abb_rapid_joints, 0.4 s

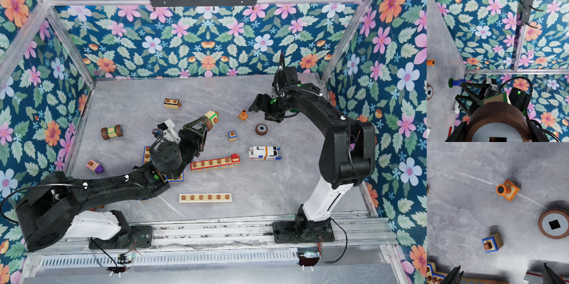R joints 7 100 79 -41 -20 29, 413 -188 148, 36 40 -84, -17 -86 -48, 74. L joints -55 74 30 45 -25 -88, 285 23 260, 87 -50 0, -1 -2 100, 52. Camera -148 10 877, 51 -2 -86, -3 -100 1
T_ROB_R: MoveAbsJ [7.4,99.8,79.4,-41.4,-20.4,28.8], vmax, fine, tool0;
T_ROB_R: g_MoveTo 73.7;
T_ROB_L: MoveAbsJ [-54.6,73.7,30.4,44.8,-24.9,-88.2], vmax, fine, tool0;
T_ROB_L: g_MoveTo 51.7;

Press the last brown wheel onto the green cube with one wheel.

T_ROB_R: MoveAbsJ [5.5,109.4,88.9,-52.4,-18.1,45.3], vmax, fine, tool0;
T_ROB_R: g_MoveTo 73.3;
T_ROB_L: g_MoveTo 10.5;
